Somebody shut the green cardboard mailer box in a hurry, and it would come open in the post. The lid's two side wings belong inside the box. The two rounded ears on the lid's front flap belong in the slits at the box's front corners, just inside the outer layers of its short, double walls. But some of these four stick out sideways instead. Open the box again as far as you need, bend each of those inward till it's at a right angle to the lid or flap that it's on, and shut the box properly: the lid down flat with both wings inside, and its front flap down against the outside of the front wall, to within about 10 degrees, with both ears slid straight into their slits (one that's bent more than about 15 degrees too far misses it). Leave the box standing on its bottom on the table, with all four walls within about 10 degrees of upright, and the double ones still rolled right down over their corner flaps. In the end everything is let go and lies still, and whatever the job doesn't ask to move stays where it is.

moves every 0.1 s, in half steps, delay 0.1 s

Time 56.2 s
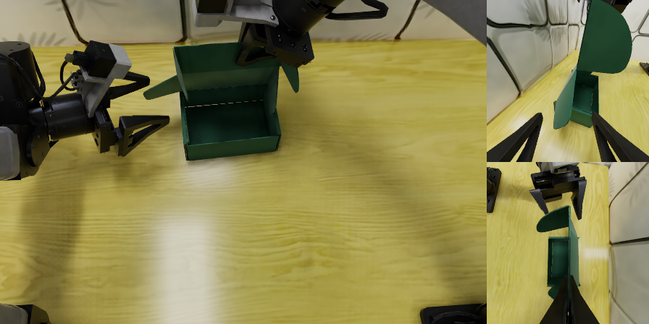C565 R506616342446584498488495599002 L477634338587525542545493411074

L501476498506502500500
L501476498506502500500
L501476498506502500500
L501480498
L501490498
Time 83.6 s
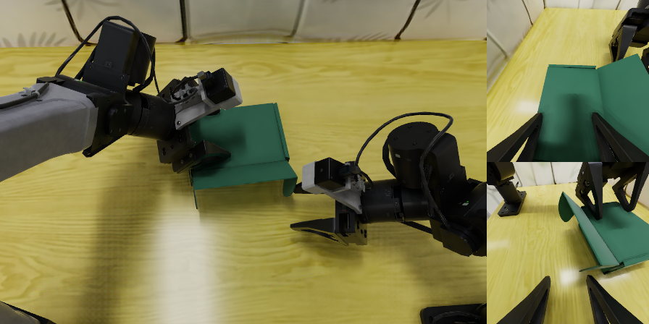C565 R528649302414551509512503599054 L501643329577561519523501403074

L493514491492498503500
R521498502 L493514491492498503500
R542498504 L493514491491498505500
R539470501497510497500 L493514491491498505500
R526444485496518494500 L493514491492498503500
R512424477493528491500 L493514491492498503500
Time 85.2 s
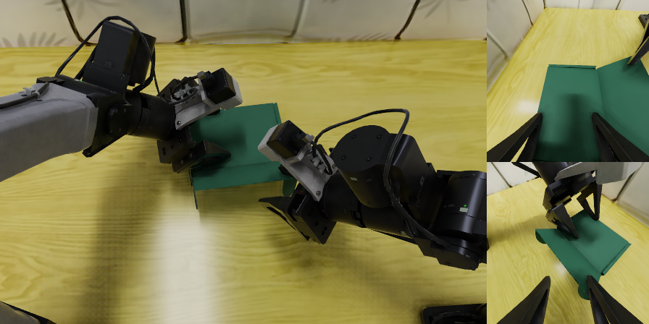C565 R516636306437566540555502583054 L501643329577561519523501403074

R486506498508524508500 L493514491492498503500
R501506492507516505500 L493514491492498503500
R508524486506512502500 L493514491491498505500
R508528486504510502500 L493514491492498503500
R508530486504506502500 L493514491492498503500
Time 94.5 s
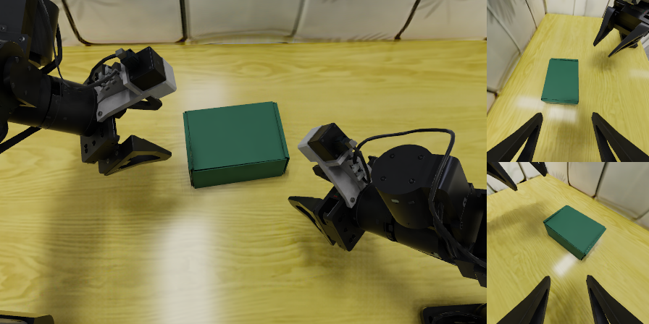C565 R529634305441563550565501576054 L482624320576563517524498403074

hold
hold
hold
hold
hold
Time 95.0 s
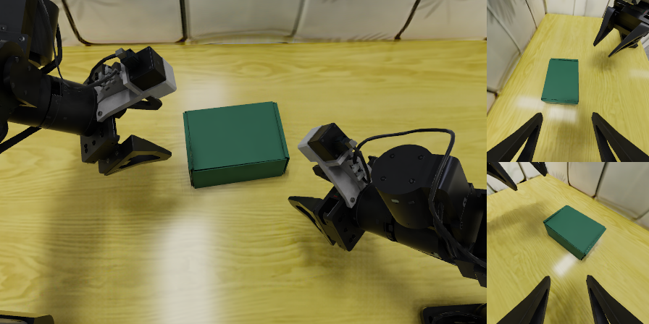C565 R529634305441563550565501576054 L482624320576563517524498403074

hold
hold
hold
hold
hold
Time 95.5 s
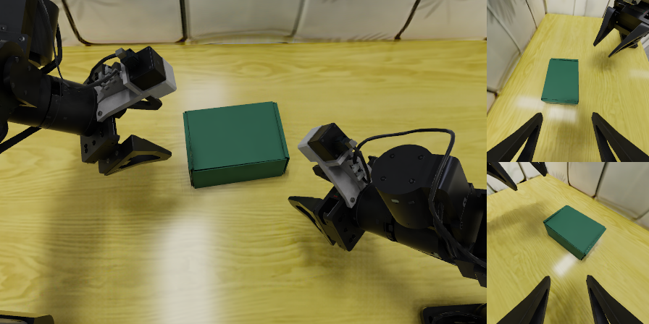C565 R529634305441563550565501576054 L482624320576563517524498403074

done
